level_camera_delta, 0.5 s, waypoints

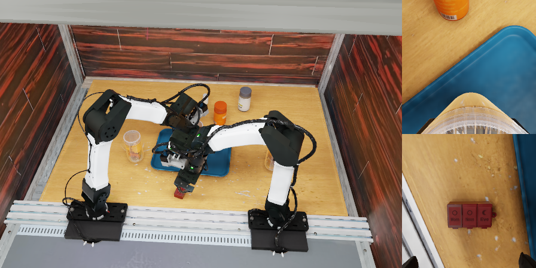R -42 1007 715, -23 97 9, 35 0 94, 91. L -15 1017 950, 42 82 40, 70 0 -72, 64. Camera 1093, 0 73 68, 100 -1 0

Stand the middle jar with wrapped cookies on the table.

R500500500500500500501 L499440499500500500496
